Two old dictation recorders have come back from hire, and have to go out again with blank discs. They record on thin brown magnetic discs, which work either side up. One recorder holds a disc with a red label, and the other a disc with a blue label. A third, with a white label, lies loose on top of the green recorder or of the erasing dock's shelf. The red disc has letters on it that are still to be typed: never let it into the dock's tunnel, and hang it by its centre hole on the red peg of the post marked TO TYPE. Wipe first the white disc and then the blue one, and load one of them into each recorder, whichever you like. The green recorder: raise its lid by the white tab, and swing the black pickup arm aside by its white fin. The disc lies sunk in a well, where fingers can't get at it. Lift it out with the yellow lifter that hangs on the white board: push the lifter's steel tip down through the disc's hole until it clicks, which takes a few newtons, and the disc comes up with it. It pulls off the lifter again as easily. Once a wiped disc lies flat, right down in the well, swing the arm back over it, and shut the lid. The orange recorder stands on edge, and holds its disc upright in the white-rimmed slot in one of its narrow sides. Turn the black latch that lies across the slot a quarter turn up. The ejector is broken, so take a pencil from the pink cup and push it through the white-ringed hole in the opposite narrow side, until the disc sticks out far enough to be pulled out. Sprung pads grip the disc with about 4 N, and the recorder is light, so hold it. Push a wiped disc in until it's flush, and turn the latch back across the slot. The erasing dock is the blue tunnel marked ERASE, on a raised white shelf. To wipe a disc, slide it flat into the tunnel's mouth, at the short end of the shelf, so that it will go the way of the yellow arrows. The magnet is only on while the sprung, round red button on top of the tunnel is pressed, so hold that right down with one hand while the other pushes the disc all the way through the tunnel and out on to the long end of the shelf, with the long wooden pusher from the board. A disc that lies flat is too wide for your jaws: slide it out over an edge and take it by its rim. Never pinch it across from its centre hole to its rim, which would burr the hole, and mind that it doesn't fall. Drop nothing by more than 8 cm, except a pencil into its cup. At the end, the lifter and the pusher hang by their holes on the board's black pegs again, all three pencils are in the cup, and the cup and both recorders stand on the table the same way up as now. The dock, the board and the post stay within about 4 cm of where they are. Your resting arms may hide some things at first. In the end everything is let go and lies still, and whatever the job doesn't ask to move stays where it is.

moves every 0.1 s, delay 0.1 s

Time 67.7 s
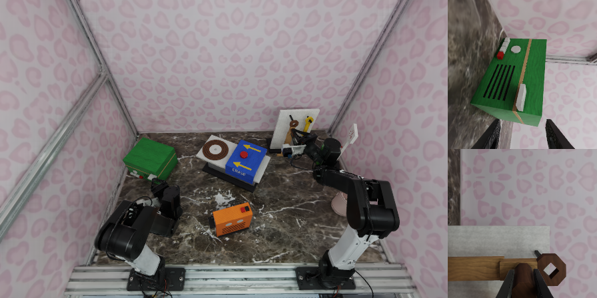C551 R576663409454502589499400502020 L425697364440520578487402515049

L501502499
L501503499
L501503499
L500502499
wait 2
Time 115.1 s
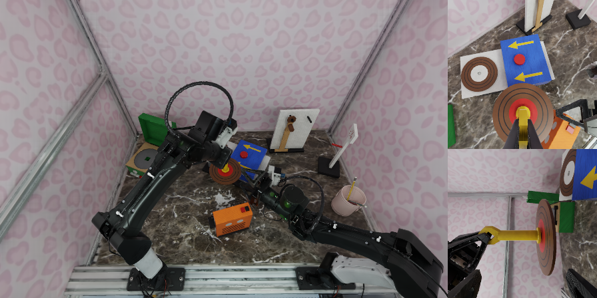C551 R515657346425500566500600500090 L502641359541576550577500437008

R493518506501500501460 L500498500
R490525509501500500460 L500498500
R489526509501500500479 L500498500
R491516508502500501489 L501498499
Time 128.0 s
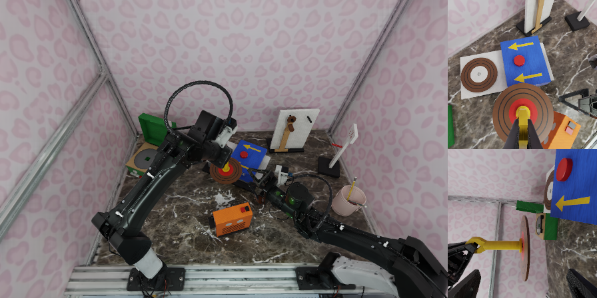C551 R521662348428508569511599499092 L502641359542576550578499437008

R488482496502499508500
R490481496503499508500 L500498499
R490482497502499507500 L500496500
R490482497502499507500 L500496500
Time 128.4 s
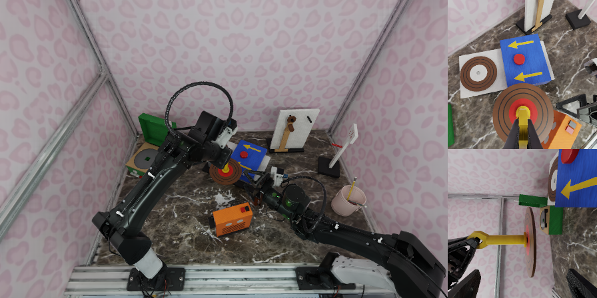C551 R518661347426505567505600498092 L502642359541576550578499437008

R490483496502499506500 L500496500
R492482497503500505500 L500496500
R495481499504500505500 L500496500
R497482501504501504500 L500497500
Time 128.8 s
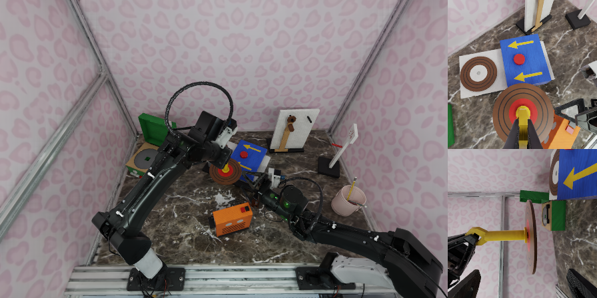C551 R516662346424505565503600496092 L502641359541576550578499437008

R497482501504501504500 L500497500
R498483501504501503500 L500498500
R498483501504501503500
R498485500503501502500
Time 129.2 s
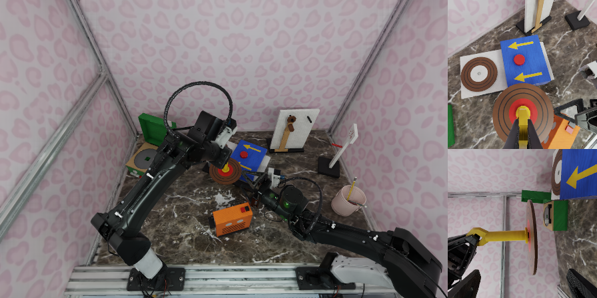C551 R516660346424503565501600497092 L502641358542576550578499437008

R498488500503501502500
R500494500
R501497500
hold
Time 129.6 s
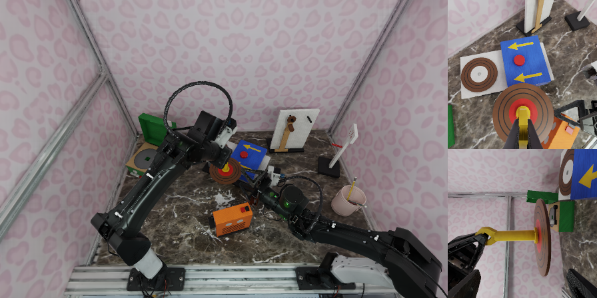C551 R515657346425500566499600499092 L502641359542575551578499437008

hold
hold
R497507502501500499460
R494514504501500499460
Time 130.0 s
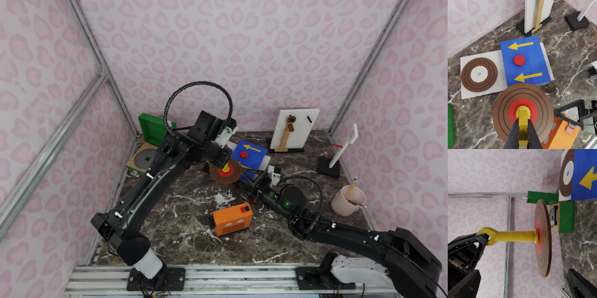C551 R515657346425500566499600500082 L502641359542575551578499437008

R493517505501500499471
R493520506500499499483
R494516505500499499488
R495515504
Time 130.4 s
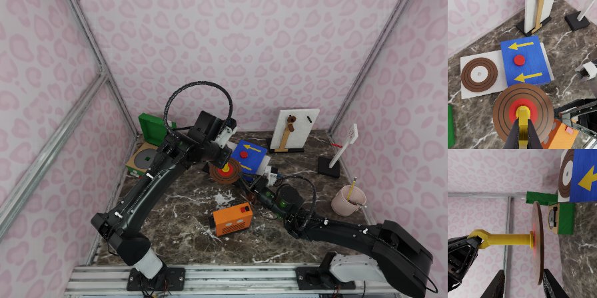C551 R513660349425499566499600501037 L502641359542575551578499437008

R495515504
R497512502
R496510503
R495508504
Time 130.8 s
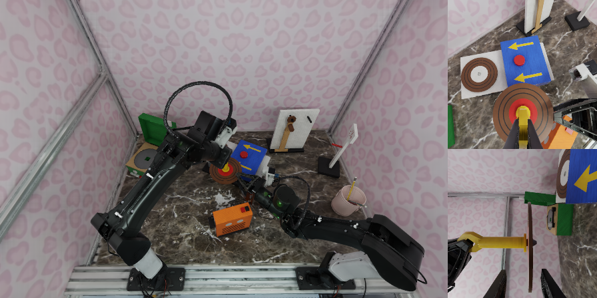C551 R511662350425498566500600502037 L502641359542575551578499437008

R493508506
R494506505
R496503503
R498503501
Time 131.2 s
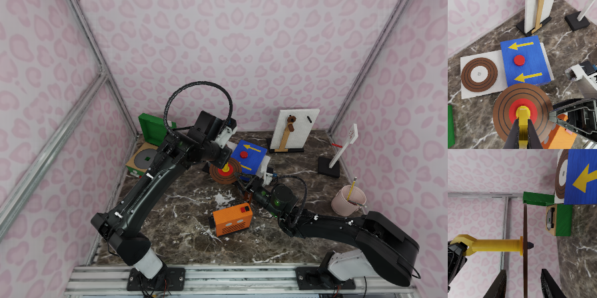C551 R510663351425499566500600501037 L502641359542575551578499437008

R498504501
R498505501
R498504501
R499503501
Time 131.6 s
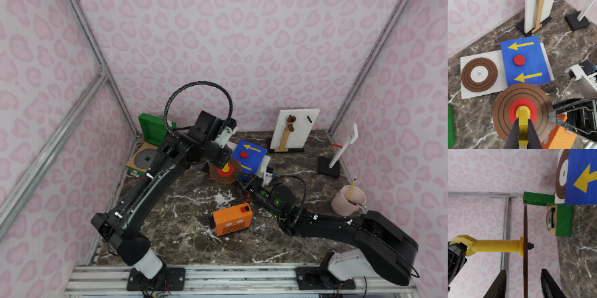C551 R510664351425499566500600501037 L502641359542575551578499437008

R500501501501500500464
R500500500501500500464
R499501499500500500487
hold
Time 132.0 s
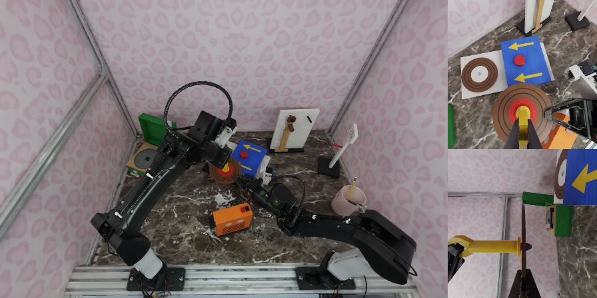C551 R510664351425500566501600501003 L502640359542575551578500437008

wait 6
L500496500
L500493500
L500489500
L500487500
R500506500 L501488501
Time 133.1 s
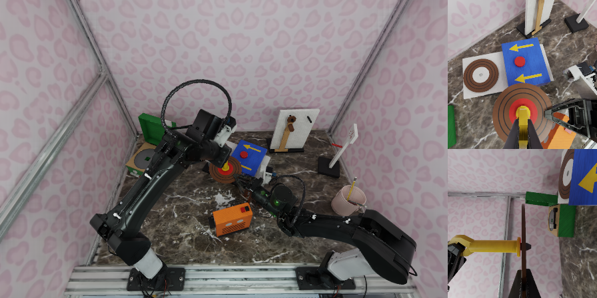C551 R509662351425496566498600504003 L501637358542575552578500437008

R500510500497500497498 L501488502
R500510500497500497498 L501484501
R501504500 L501485500497500503493
L501497500495500504493
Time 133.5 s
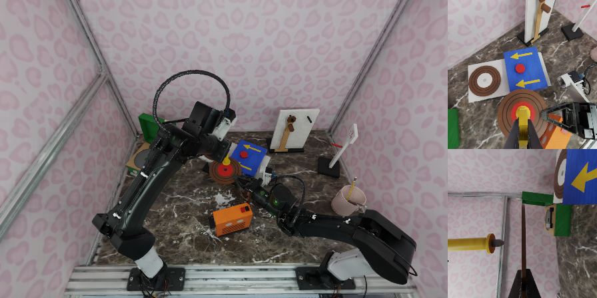C551 R509665351425501566501600501003 L502628359545571555578500437008

R501497500 L500510498493500505493
R501497500 L499519496492501506493
R501497500 L500517498494500505493
R501497500 L502514500495500504493
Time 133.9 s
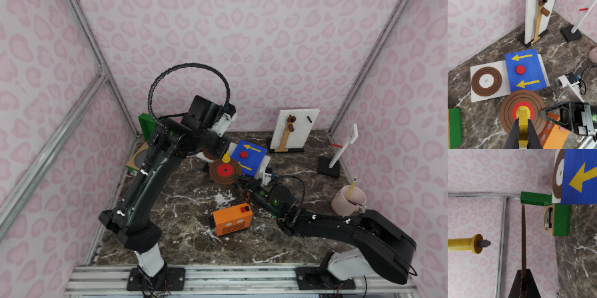C551 R509665351425501566502600501003 L501627358544573553578500437008

R501497500 L502512501496500503493
R501497500 L502510501496500502493
R501497500 L501506500
R501498500
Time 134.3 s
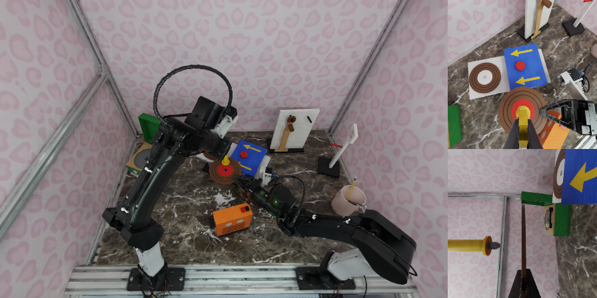C551 R509665351425500566501600501003 L502630359541576550578500437008

hold
L500498500
L500498500
hold
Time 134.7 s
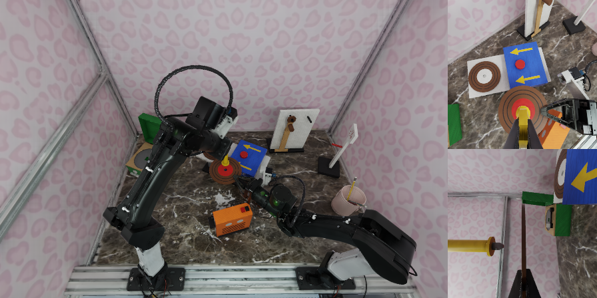C551 R509664351425500566500600501003 L502630359541576550578500437008

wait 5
R511498510502504495498 L501496502506501496493
R523496520504509489498 L501493503510501491493
R523496520505509488498 L500492503511502491493
R527493523506510485498 L503483504515502487493
R528492525506511483498 L506479508518503484493
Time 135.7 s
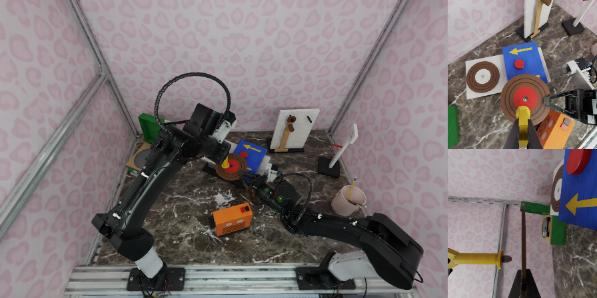C551 R516664355430503571508600504003 L501631358546571554577499437008

R523492522505510485498 L505486508515503487493
R526489522506510484498 L506484509516503486493
R528490523507511482498 L507482509518503485493
R525492521506510484498 L505485506516503488493
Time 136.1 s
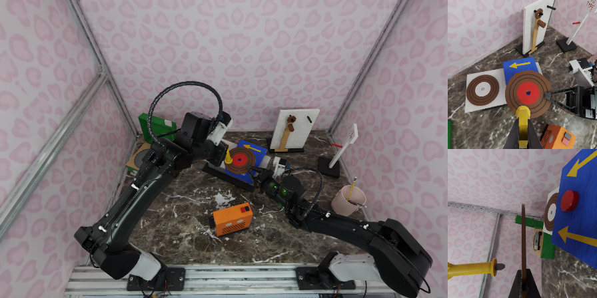C551 R525662362438508578522597508003 L502631358554558561576497436008

R529489522506511483498 L504482505517503487493
R532488521506511482498 L504480506519503485493
R529488518506510484498 L503484505516503487493
R532486518506511483498 L503483505517503487493
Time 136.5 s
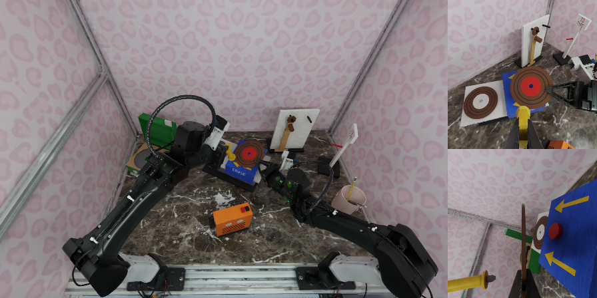C551 R534659369449511585537593510003 L502631359560545566575497434008

R534487518506512481498 L504480505519504485493
R530488516505510484498 L503484503517503487493
R534487515506511483498 L502482501517503487493
R537487514506511481498 L502479501518503486493
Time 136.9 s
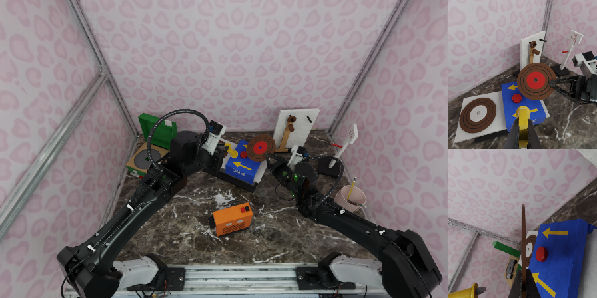C551 R543658373459514590550586510003 L503631360565530570574497433008

R531488512505510484498 L501481500516503488493
R535486511505511483498 L500482500515502489493
R538486510505511481498 L500482500514502489493
R533488509504510484498 L499485499512502491493
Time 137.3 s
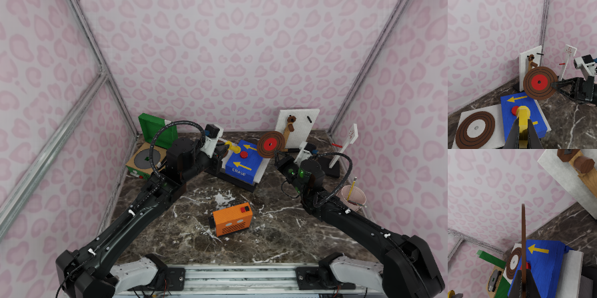C551 R554657376470516594564577508003 L503629360568516572573499431008

R537488508504511483498 L498486499510502491493
R538489507503511481498 L498486498510502491493
R533490506503509483498 L498488498508501493493
R538491506502510482498 L499490497507501494493
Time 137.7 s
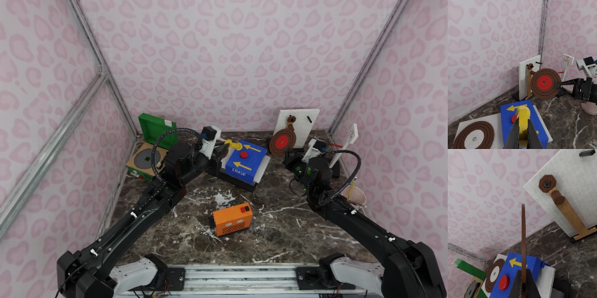C551 R565656378483517597575566502003 L503628360569508572572499431008

R539493506502510481498 L498490498507501495493
R535494505502509484498 L498493498506501496493
R536497506501510483498 L498494498504501497493
R537501508500510482498 L498494498503501497493
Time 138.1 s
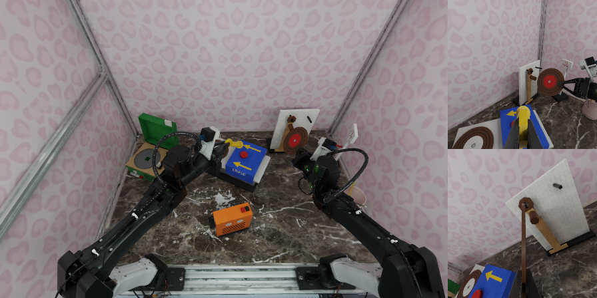C551 R576656380494517598584554496003 L503627360569503572572500431008

R535503508500510483498 L498495498503501498493
R536509512499510483498 L498496498503501498493
R536515515498510483498 L498498498
R538518517498510483498 L499499498
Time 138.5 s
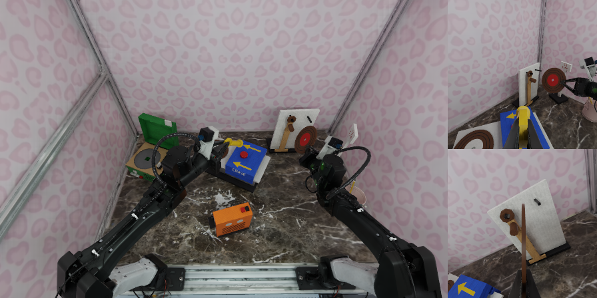C551 R587658383506518598590541487003 L503626360570500572572500430008

R537521519498510484498
R535521520499509485498
R535521522499509485498
R525513515500506489498
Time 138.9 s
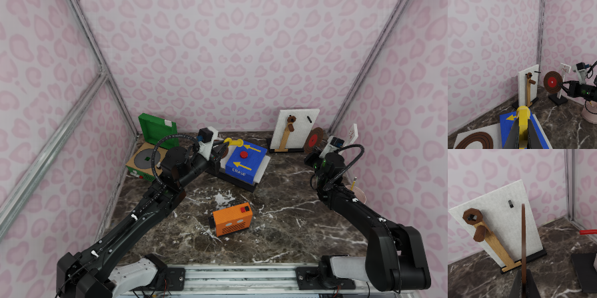C551 R597666388516520597593529479003 L503625359570499571571500430008

R525511514501506489498
R525509515502505490498
R528513516501506490498
R525513515500505491498
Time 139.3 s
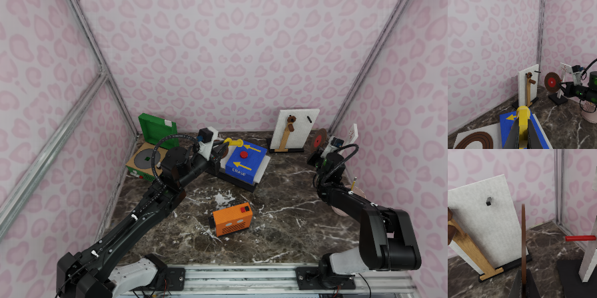C551 R606673393524520595594519472003 L503625359570499571571500430008

R521504509501503493498
R519496505503502495498
R517493503503501496498
R514496503502500497498
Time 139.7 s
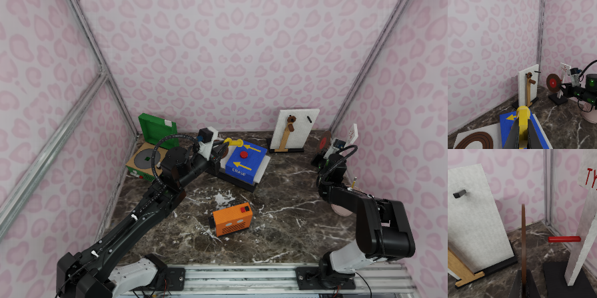C551 R613675394529518594594514468003 L503625359570499571571500430008

R510501502
R508503502
R508505502
R507507501
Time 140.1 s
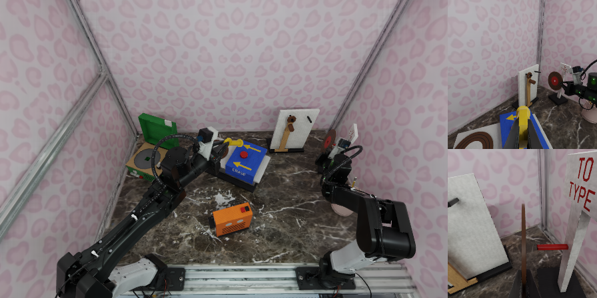C551 R616674394530516594594514468003 L503625359570499571571500430008

R506507501
R503507501
R501507502
R500507502
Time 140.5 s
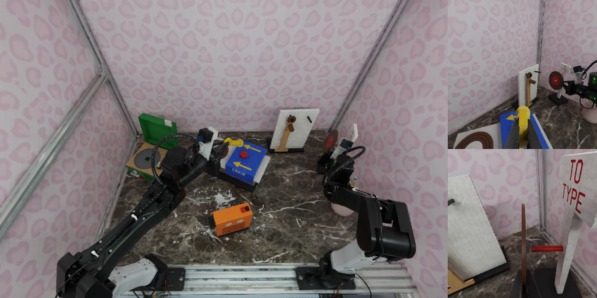C551 R617674394529516594594514469003 L503625359570499571571500430008

R501507502
R501507502
R501506501
R500503501
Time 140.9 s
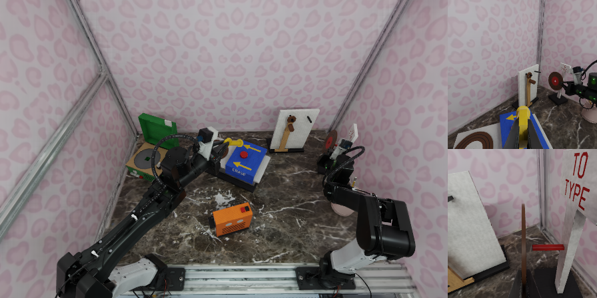C551 R617676394529517594594513469003 L503625359570499571571500430008

hold
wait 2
R502499500
R504499499
R505499498500500499498
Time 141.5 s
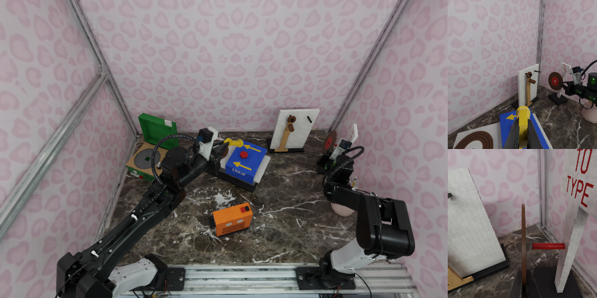C551 R618676394528517594594513469003 L503626359570500571571500430008

R506499498
R503499499
hold
hold
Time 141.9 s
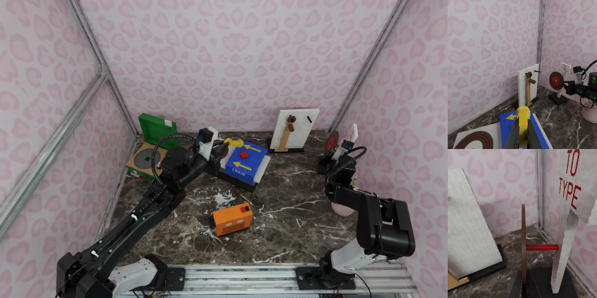C551 R619676394529517594594512469003 L503626359570500571571500430008

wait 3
R501500499
R503500498
R505500498
R506500497
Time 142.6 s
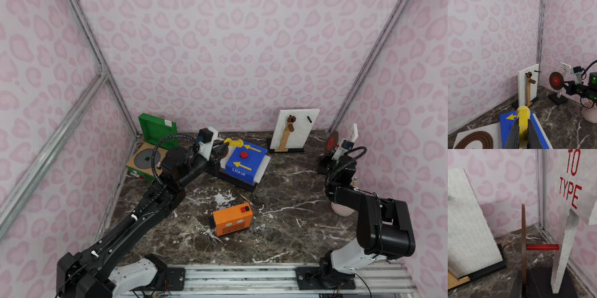C551 R620676393529517594594512469003 L503626359570500571571500430008

R506499498
R507500497
R507500497
R505501498
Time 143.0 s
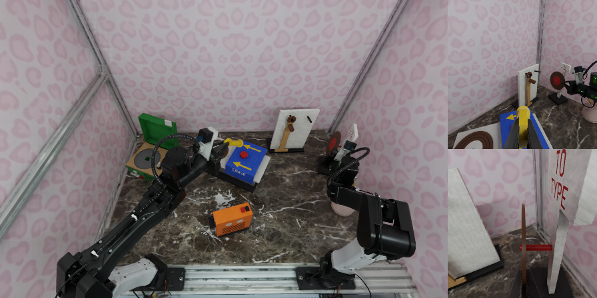C551 R622676393529517594594512469003 L503626359570500571571500430008

R503500499
hold
hold
hold
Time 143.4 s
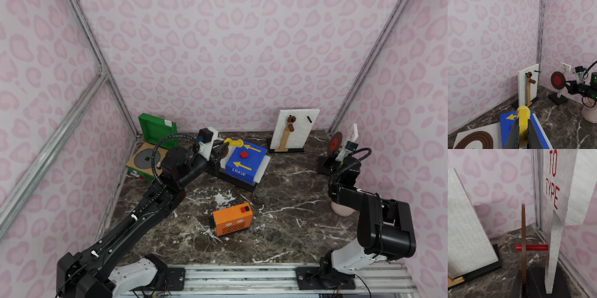C551 R623676392528517594594512469003 L503626359570500571571500430008

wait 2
R504500498 L501505501494499505493
R508501497 L502511501489499509493
R512501496 L503513501485498513493
R512501496 L504514502484498514493
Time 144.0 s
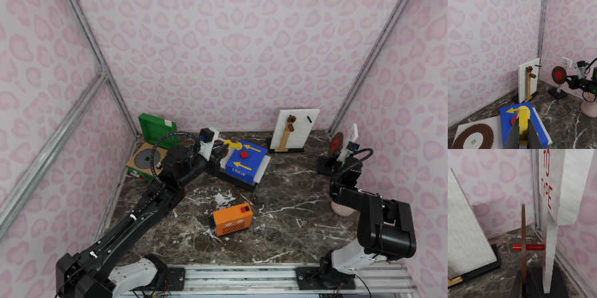C551 R626676391529517594594512469003 L502627359569509572572498431008

R506501498 L504521502482498517493
L504528501480499519493
R498501501500499500522 L502530499480499519493
R498501500500499500522 L501530498480499519493
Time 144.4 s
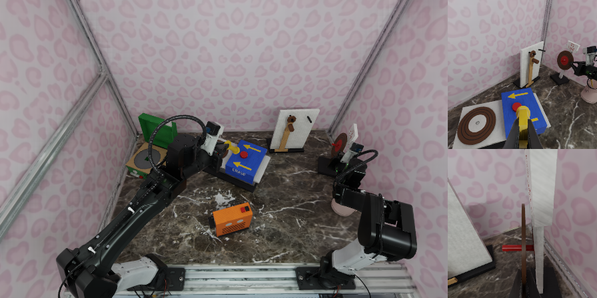C551 R628676391529517594594512469006 L503630360565528571574497433008

R499501500499500500515 L501530496480499519493
R499503500 L501528496481499519493
R499504500 L500528495482499519493
R499504500 L498527494482499518493
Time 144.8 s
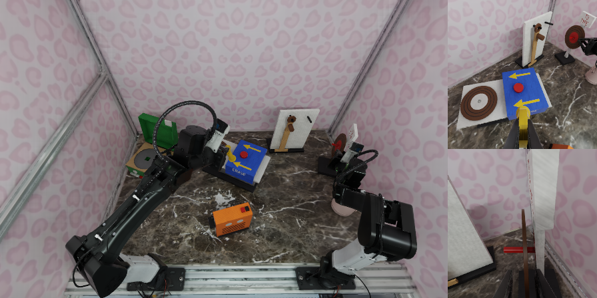C551 R627676391529516594594512469024 L503637361556553564576497435008

R496502485 L498524494484500516493
R492499471 L498522494486500515493
R492497472 L499516493490501511493
R483488478502497499500 L500514494491501509493
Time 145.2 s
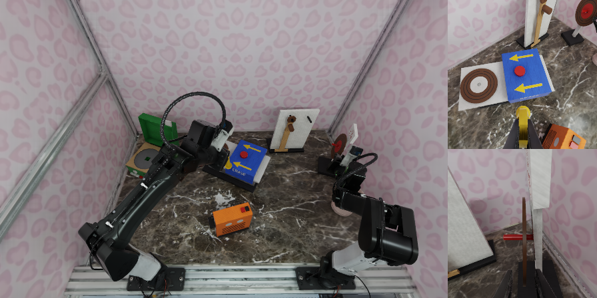C551 R625677384529518594594512469024 L502643360548567556578498437008

R474488484503495499500 L500511495492501508493
R464494487502492499500 L501508497494501507493
R458493493503490499500 L502508497495501506493
R459492499503489499500 L502507497496501505493
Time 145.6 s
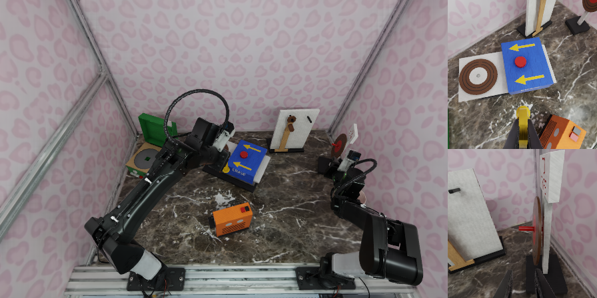C551 R616675380522516596596512476024 L501645359543573553578499438008

R460491500504489499500 L504504498497501503493
R461488501505489498506 L504503499498501502493
R460485502506489498506 L505502499
R459484502507488499505 L505501500
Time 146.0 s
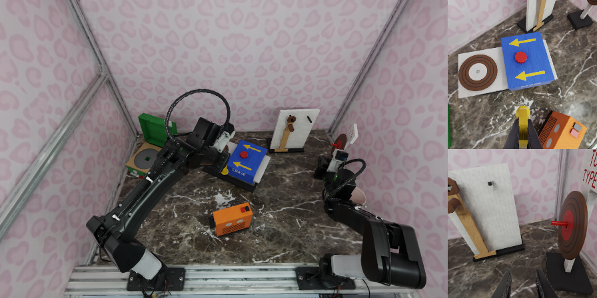C551 R603675381510515598599511488029 L501646359542575551578499438008

R459483502507488499500 L504501500
R460483501507488499500 L502501500
R459483501507488499500
R458483500507488499500
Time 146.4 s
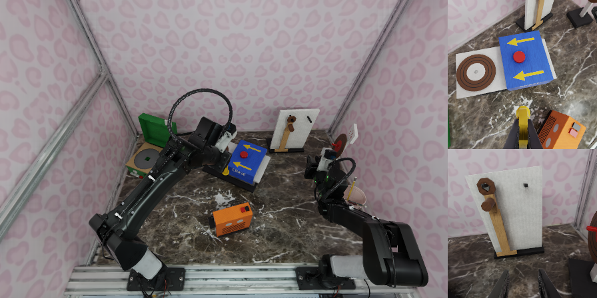C551 R591673382498512599599510501031 L502646359542576550578499437008

R458483500507488500500
R459484499507488500505
R459484498507488500505
R459484497507488500505
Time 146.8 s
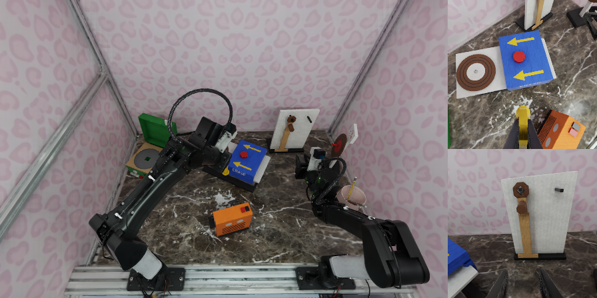C551 R578671381485508599599510514035 L502646359542576550578499437008

R459484496507488500500
R460483494507488501500
R459482493507488501500
R460481491508487501500
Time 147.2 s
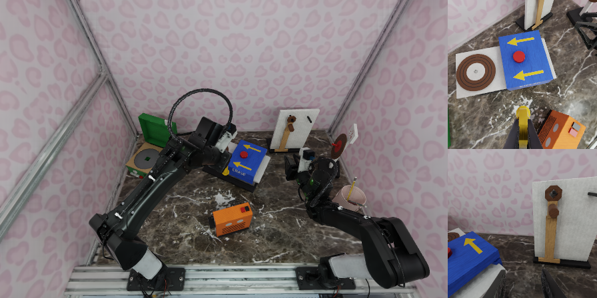C551 R565669379473504596596509527037 L502646359542576550578499437008

R460481489508487501500
R461481487507488501505
R460482485507488502505
R461482484507488502500
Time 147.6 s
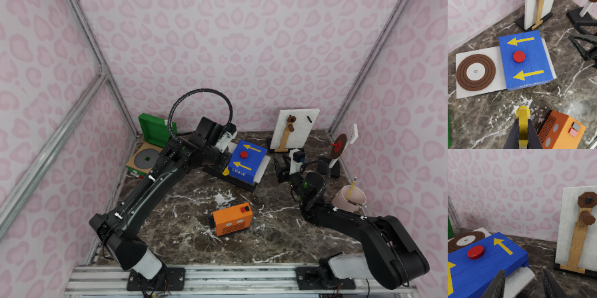C551 R554667376461501592592507538041 L502646359542576550578499437008

R463481483507488502500
R464482481506488502500
R464483480506488502500
R465483480506489502500
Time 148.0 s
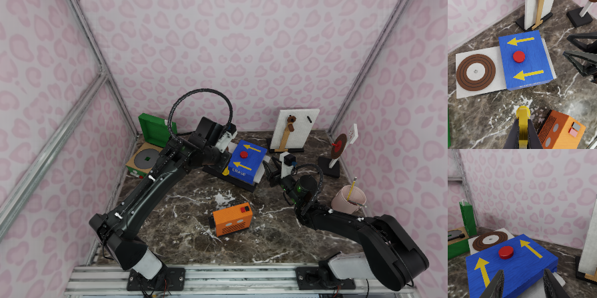C551 R542664371450497587586507550042 L502646359542576550578499437008

R466483479506489502500
R466484479506489501500
R465485480506489501500
R464487480506489501500
